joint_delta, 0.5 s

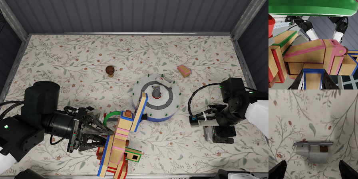R joints -2 76 45 -57 0 -89, 201 -313 52, 2 0 -100, 100 -6 2, 93. L joints -27 55 39 -25 72 -94, 120 65 244, -22 -96 -20, 62 -29 73, 31. Camera 3 4 709, 49 -2 -87, -1 -100 2

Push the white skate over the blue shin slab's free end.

R499522453564499500501 L500499504500494494469
